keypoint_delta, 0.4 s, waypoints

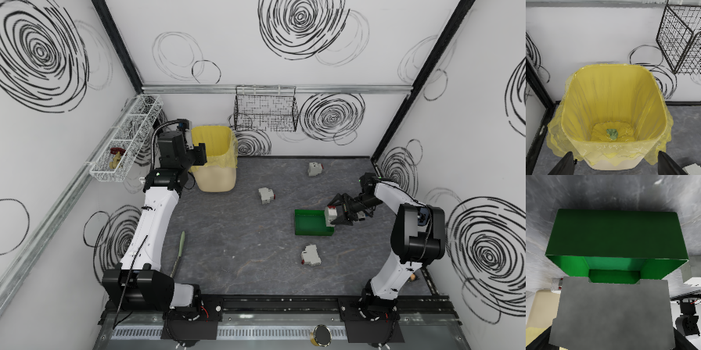R 289 785 455, -69 72 4, -4 2 -100, 73. L -237 513 565, 1 37 93, 100 0 -1, 59. Camera 888, 0 76 65, 100 0 0

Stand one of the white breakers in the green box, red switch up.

R496536501498501457502499539 L500500500495500499504501498
